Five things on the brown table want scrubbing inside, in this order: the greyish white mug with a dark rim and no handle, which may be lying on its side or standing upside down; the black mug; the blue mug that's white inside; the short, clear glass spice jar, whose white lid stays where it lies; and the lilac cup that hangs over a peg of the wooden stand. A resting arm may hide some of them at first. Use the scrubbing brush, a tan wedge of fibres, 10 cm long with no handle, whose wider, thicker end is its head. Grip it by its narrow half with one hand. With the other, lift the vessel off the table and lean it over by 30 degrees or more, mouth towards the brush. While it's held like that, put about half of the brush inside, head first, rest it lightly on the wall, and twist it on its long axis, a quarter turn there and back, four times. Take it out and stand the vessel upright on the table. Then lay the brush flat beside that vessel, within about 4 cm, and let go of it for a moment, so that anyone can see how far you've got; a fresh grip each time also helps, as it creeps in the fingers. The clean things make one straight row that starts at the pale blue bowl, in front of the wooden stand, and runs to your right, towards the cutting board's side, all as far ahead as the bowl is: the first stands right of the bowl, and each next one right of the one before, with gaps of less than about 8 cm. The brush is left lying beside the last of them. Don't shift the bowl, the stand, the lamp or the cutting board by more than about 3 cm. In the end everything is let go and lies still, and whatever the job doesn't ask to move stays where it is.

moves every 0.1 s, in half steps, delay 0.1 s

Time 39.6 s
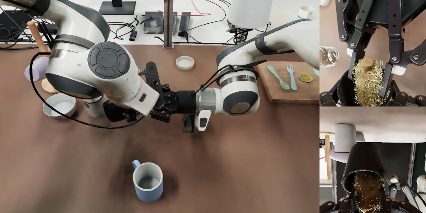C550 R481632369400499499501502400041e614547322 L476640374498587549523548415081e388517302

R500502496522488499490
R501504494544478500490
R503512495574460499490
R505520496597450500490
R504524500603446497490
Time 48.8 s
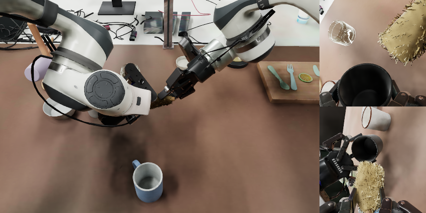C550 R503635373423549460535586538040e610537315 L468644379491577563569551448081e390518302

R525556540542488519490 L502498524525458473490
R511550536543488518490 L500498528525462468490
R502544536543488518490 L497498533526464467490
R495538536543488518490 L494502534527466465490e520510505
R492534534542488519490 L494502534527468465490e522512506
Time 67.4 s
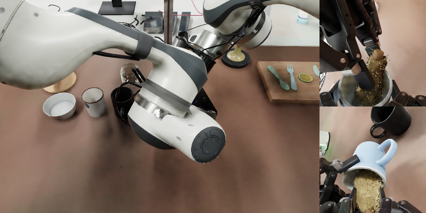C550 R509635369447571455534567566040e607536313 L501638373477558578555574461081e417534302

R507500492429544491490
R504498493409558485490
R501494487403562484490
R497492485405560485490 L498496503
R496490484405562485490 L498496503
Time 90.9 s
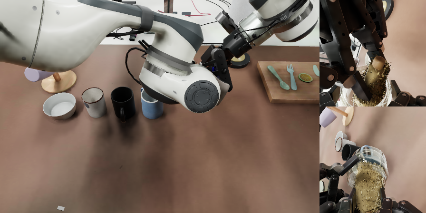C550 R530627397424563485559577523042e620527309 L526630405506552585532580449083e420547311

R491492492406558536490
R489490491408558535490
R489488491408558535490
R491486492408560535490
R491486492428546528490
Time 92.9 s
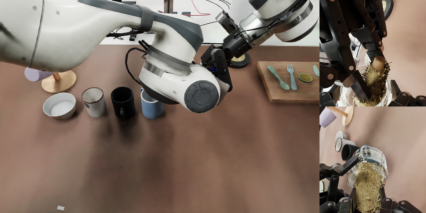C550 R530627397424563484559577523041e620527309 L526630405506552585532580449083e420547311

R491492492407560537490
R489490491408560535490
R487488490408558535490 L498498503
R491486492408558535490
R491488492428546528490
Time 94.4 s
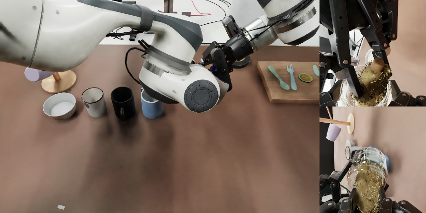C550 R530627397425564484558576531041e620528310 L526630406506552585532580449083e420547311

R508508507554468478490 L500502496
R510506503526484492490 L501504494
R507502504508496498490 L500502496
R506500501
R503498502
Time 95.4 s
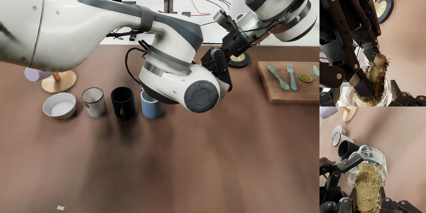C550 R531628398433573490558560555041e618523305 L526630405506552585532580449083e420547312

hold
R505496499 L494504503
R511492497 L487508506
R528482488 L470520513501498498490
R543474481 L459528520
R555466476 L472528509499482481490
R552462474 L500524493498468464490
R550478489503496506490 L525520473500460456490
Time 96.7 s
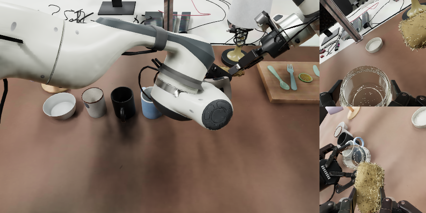C550 R563632401426566491543558569041e629524307 L523640400490551585590540487083e426554310

R518572533536466525490 L494538474507464448490
R500566521541462526490 L488542477506468453490
R469556505543458525490 L487548483506478462490
R458554497545456526490 L487546490505484471490
R442548485543456525490 L495546497504494486490
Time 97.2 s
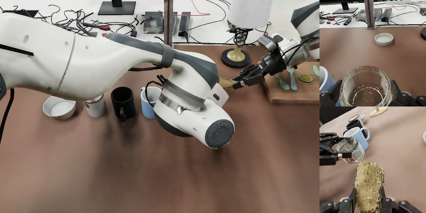C550 R563651404417553485502531595041e635540321 L519650394486551585599503514083e427556309

R436544479543458525490 L503544502501500494490
R440536477535464520490 L508536502
R449530480525472517490 L508528502
R473528491515484511490 L507518500
R487528499508494507490 L509514501
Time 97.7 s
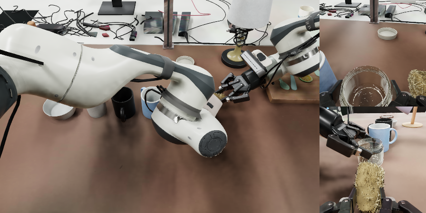C550 R551661399415546475473503596041e635552327 L518657394487551585599501515083e428559310

R496524502 L509510501
R494518503 L508508502
R494510503 L507506500
R494506503 L507506500
R494500503 L507506500
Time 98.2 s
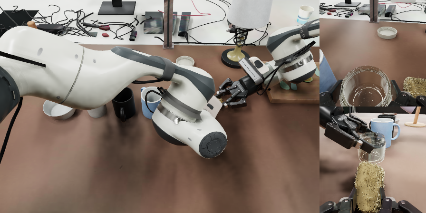C550 R551667399414544474471500596041e635557329 L519658394487551585599500515083e428560310

R494496503 L504504500
R494496503
R495496501
R495496501
R496498500
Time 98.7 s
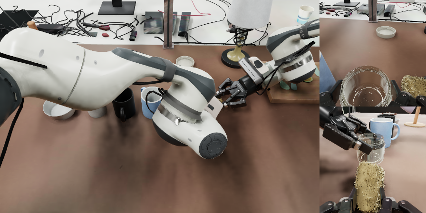C550 R550667399414545474471500596041e635558329 L519658394488551585599500514083e429561310

hold
hold
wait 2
R500500500500500500531 L500500500500500500514
R500500500500500500531
R500500500500500500531 L500500500500500500505
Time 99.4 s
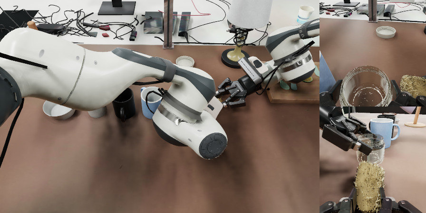C550 R550667399414545474471500596050e634558329 L519658394488551585599500514086e429561310

R500500500500500500521
R500500500500500500511
hold
R506498501 L499498495
R511494504 L502494489
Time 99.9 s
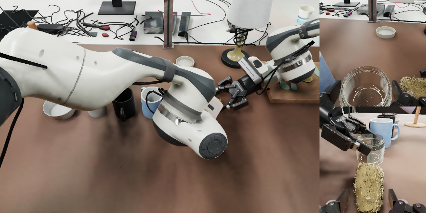C550 R550667399414545474471500596071e635557329 L520658394488551585599500514087e429560309

R521490507 L503482471
R527488506 L504472456
R527490506 L501464443498498503500
R523490504499500497500 L499462442
R523490504 L470460460489502512500
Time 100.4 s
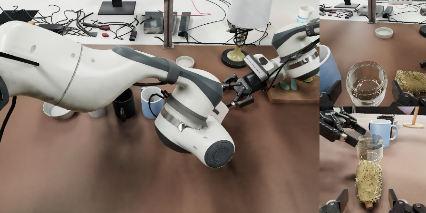C550 R556665401414545474472500596071e637557329 L521651383487552585599501514087e426552307

R525488505 L442456476480508519500
R523490504 L402452499473508524500
R520494505 L384450509472510525500
R508496502 L376458514472508525500
L381460515474508522500
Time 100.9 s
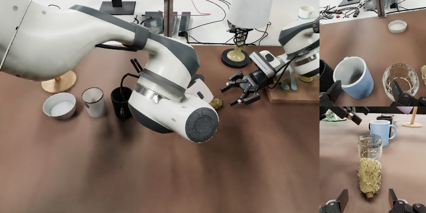C550 R560663402414545474472500596071e638556329 L498640383481564574597524505087e412535307

L381466519476506518500
L381468519477506517500
L381472522476504514500
L383472523475502511500
L383476523477502508500
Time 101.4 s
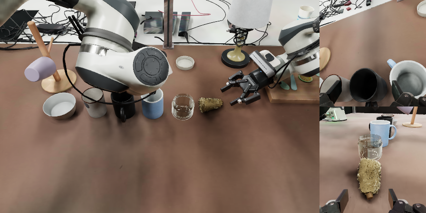C550 R560663402415545474471501596071e638556329 L468631390473575560593537495087e395520302

L382476525478500506500e451460460
L380480524478500501500
L380480524478500499500
L378484524480500495500
L378486524478498494500
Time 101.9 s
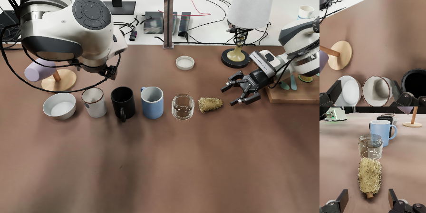C550 R560663402415545474471501596071e638556328 L436626398471584545592537489087e382512294

L379486525478498490500
L377484526477498487500
L375484525478500485500
L376486523477500484500
L392484519479502488500
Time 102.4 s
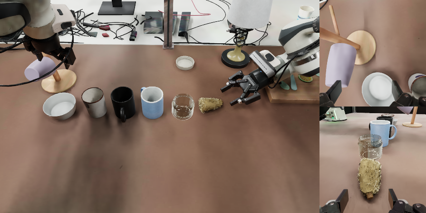C550 R560663402415545474471501596071e638556328 L403622406480594528596524485087e374509290

L405484517480504491500
L442488508484504495500
L465492505490502497500
L490498501
hold
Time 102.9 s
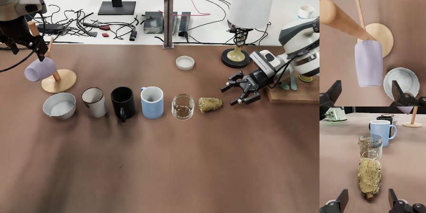C550 R560663402415545474471501596071e638556328 L388619409485597518597519482087e370509290

hold
hold
hold
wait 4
L496512502498494496500
L495526504498488492500
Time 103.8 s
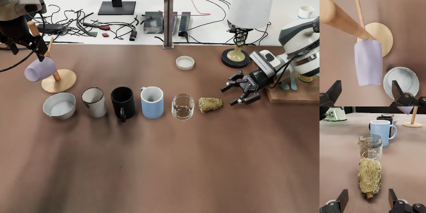C550 R560663402415545474471501596071e638556328 L388620408485597517597518483087e369510292

L491556511499486490500
L490576517500484488500
L491574516500490493500
L493558517
L498534511
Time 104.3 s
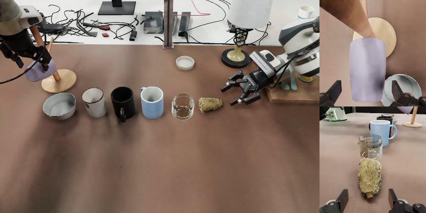C550 R560663402415545474471501596071e638556328 L386635411491599514599510492087e365514299

L498528508
L496520507
L496514507
L501506505
L502502504
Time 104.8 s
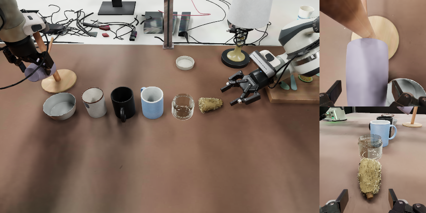C550 R560663402415545474471501596071e638556328 L385639411491599514599510492087e364516302

L500502504
L498502503
L498502503
hold
hold
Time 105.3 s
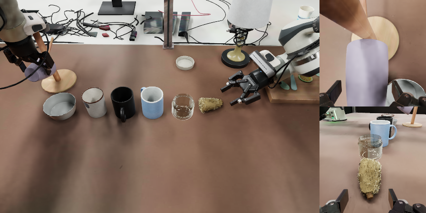C550 R560663402415545474471501596071e638556328 L385639412491598515599511492087e364516303

hold
hold
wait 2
L500500500500500500460
L500500500500500500460
L500500500500500500460
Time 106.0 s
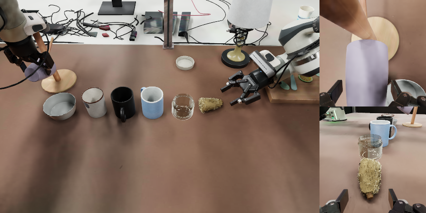C550 R560663402415545474471501596071e638556328 L385639412491598515599511492075e364516303

L501500498500500500460
L501500498500500500460
L501500498500500500460
L500498493500500500460
L500494488
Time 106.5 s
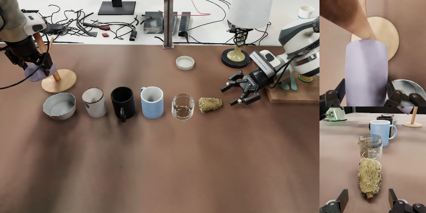C550 R560663402415545474471501596071e638556328 L385639412491598515599511492070e364515301

L497486473
L499478462
L498464439
L498456423
L498446404
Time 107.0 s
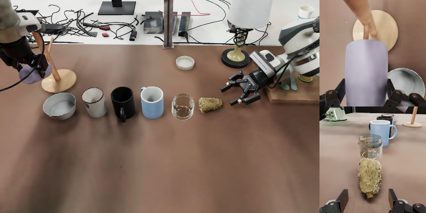C550 R560663402415545474471501596071e638556328 L385634403490598515599511492070e367511293

L499444398498504499490
L514468411489524496490
L528492426482542492490
L548520449477554484490
L551530455476560482490
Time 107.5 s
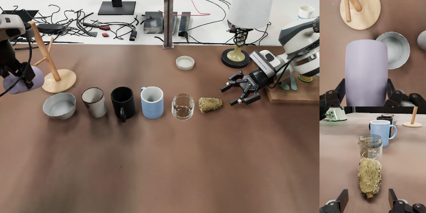C550 R560663402415545474471501596071e638556328 L390627380497600506594505465070e376504274

L562536460476562477490
L564536465478560474490
L565536468483560469490
L566538466487560467490
L569538468490558462490
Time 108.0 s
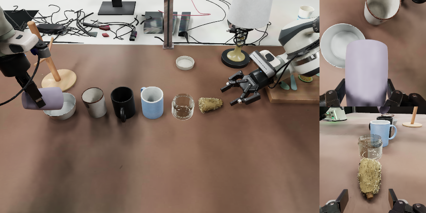C550 R560663402415545474471501596071e638556328 L406638370517597485558477422070e373507284

L570538466491556460490
L570538471497554457490
L568538470501552454490
L563542471505548452490
L559546474507544451490
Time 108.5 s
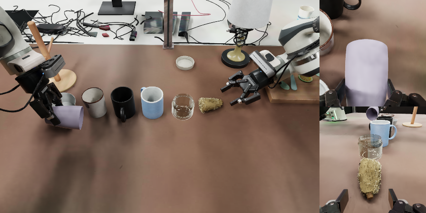C550 R560663402415545474471501596071e638556328 L423648361540586468501464407070e367513297

L544548484507530460490
L532548488506522469490
L516540496505512484490e488528537
L507534500502504492490e496522528
L502526504
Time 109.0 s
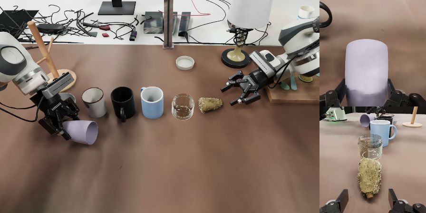C550 R560663402415545474471501596071e638556328 L429661358552577463477471407070e361521309

L503520502
L501514503
L502508501
L502504501
L502504501
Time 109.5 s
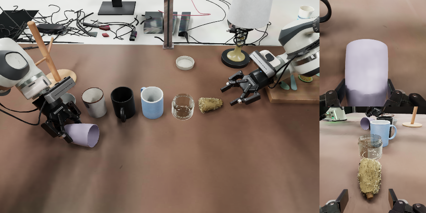C550 R560663402415545474471501596071e638556328 L429664358553576463477471407070e361523312

L502504501
L502504501
L502504501
L502504501
L502504501
L502504501
L502504501500500500517
L502504501500500500517
L502504501500500500517
L502500501500500500511
L498492503
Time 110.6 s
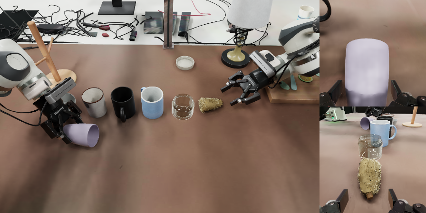C550 R560663402415545474471501596071e638556328 L430664359553576463477471407087e361523312

L494488503
L482474511
L472462516
L465446521500502504500
L463440520499502509500
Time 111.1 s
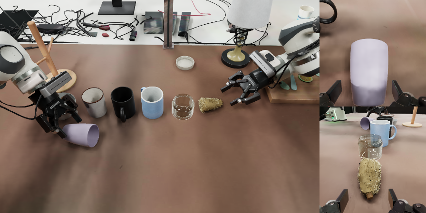C550 R560663402415545474471501596071e638556328 L425658362552577463477471407087e362520308

L480444511501502526500
L494450499500502539500
L519462488505506551500
L527468485507508552500
L536482486510512554500
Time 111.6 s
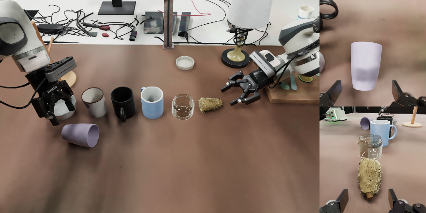C550 R560663402415545474471501596071e638556328 L425646362521591465484468407087e372514299

L545488486513516554500
L565498487522520554500
L574506487530522552500
L569510491531520546500
L559508494528516539500
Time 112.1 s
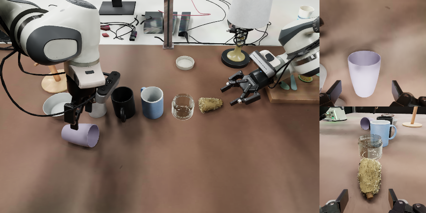C550 R560663402415545474471501596071e638556328 L440645358476596483480478404087e384515298

L530502504516508528500
L517500503510504519500
L502498504502502508500
hold
hold
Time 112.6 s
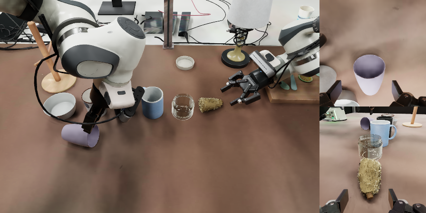C550 R560663402415545474471501596071e638556329 L447645358458590497477486404087e393519302

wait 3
R489506498500494500500 L495512497
R480510498500490500500 L490524497
R468518495500490500500 L477552496
R465522493500494500500 L469572498502498501500
R469520489 L470568499
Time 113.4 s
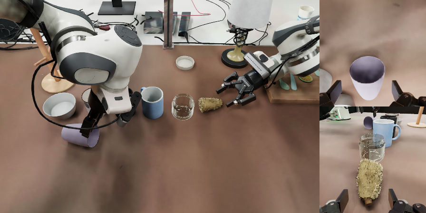C550 R555665401416545469466500594071e635559330 L442654357457590496478485404087e393520304

R475516495 L478552501
R481510496 L487530502
R483508497 L488526500
R488506497 L493518500
R489506498 L495512501
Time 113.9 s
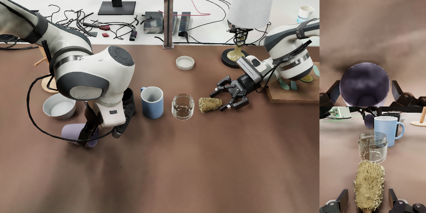C550 R550668399417546469465500594071e633561330 L438663357457590496478485404087e393523307

R496504500 L499504502
hold
hold
hold
R499500502500500500460 L501500503500500500460
R499500502500500500460 L501500503500500500460
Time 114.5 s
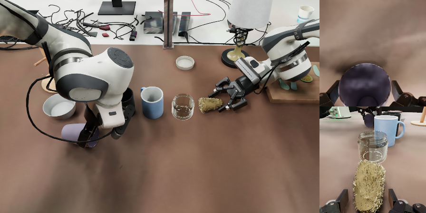C550 R549669399416545469466500594067e633561330 L438664357457590496478485404084e393523308

R499500502500500500460 L499500502500500500460
R500502500500500500460 L498500499500500500460
R503502499500500500460 L498500499500500500460
R503502499501500498460 L498500499500500500460
R504494500501500498460 L498490499
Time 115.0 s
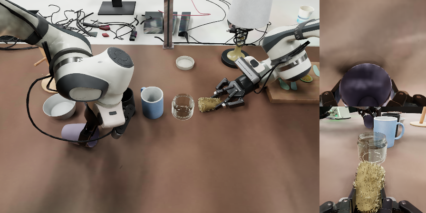C550 R549668399416545469466500594042e633560330 L438664357457590496478485404078e393523307

R508486502501498498460 L500482500
R515460502495502497490 L504456500503500499490
R518438501490504497490 L510438499504498498490
R515416486475512491490 L544428500512494495490
R508412470461518484490 L577434503516492493490
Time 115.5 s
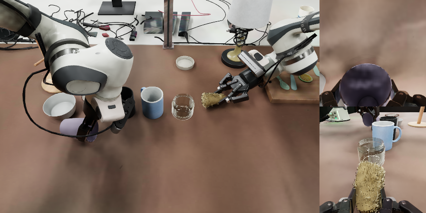C550 R552658400417546469470510595042e634553327 L441653358459591500480490403078e393520303

R501420454454522480490 L614448506522490490490
R497426452453524478490 L627454511525488489490
R495434449455524479490 L631464520526490487490
R492438449456524480490 L631470525527490485490
R494440450456526480490 L632472527526490483490
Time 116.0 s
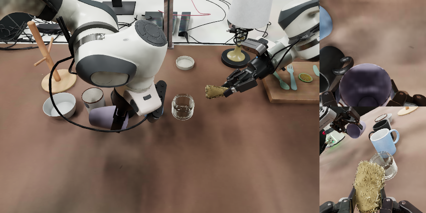C550 R552640388419549467496552585042e632535317 L473642361469594517489514402078e401521300

R495442449456526480490 L633472530527492481490
R496438447456526480490 L633474533527492476490
R494436446455528479490 L634474536527492474490
R496432447453530478490 L632472539527492469490
R495430444453532478490 L631470541527492469490
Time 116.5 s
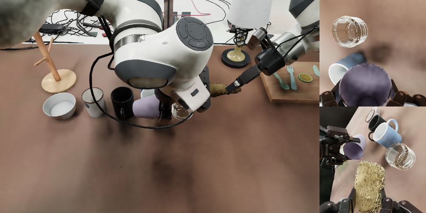C550 R551626375421551466528579554042e630521304 L507634370489592538502538408078e412529302

R497436452459528479490 L617472533524494470490
R499444458464524482490 L603474529519496474490
R497462473475516488490 L569478521514496483490
R498474483483512493490 L543484513509496489490
R498488492492506498490 L519492504505498496490
